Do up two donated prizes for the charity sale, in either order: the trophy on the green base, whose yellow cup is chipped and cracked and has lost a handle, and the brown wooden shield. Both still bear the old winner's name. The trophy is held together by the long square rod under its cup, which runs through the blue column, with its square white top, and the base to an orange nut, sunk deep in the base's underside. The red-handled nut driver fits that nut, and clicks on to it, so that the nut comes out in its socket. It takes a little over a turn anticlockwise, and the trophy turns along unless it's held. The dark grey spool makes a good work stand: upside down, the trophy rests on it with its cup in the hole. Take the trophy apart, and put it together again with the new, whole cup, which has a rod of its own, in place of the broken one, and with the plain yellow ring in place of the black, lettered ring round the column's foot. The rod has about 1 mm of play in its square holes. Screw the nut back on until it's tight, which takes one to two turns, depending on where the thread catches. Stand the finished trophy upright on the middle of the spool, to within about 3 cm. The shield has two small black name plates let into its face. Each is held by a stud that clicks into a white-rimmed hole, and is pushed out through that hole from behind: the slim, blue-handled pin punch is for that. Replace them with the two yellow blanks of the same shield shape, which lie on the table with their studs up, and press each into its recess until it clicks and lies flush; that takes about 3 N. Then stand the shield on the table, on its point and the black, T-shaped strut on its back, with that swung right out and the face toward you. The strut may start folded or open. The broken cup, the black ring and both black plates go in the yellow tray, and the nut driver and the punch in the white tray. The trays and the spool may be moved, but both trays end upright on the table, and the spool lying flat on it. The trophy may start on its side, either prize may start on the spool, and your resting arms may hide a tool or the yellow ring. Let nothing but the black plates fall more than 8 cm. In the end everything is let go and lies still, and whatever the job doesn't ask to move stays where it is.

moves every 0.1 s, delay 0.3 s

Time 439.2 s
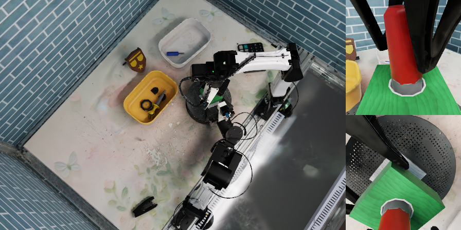C574 R541809361498600499410499544028 L542820358463500593593499537072

R499503500501498499476
R499503500501499499476
R499503500
R500503500
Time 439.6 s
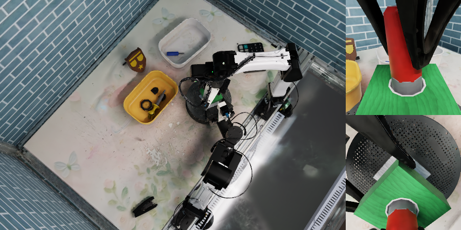C574 R541809361500600499409500542026 L542820358463500593593499537072

R500502500
R500502500
R500502501
R500502501
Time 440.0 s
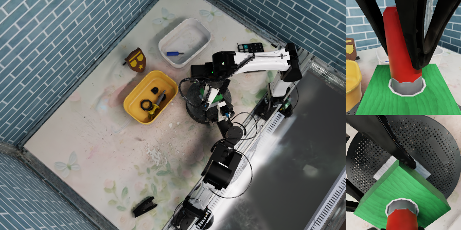C574 R541809361500600499409501542026 L542820358463500593593499537072

R500502500
R500502500
R500502501
R500503500
R500503500
R500503500
R501503501
R501505500500522499490
R501505500499545499490
R501505501499564498490
R501506500499574498490
R502506500498579498490
R502506500498582499490
R502506500498583499490
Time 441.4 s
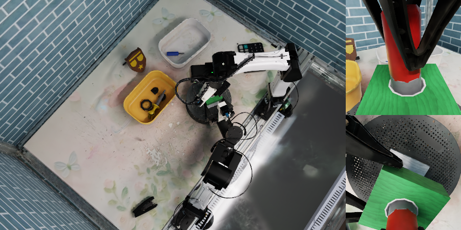C574 R541809360500600499431501572026 L542820358463500593593499537072

R502506499498584499490
R502505499498584499490
R502505499498584499490
R502505498498584499490
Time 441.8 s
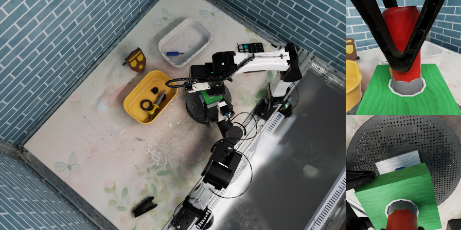C574 R540809361500600499508501600026 L542820358463500593593499537072

R501505498498584499490
R501506498497584500490
R501506498498584500490
R501506498498584500490
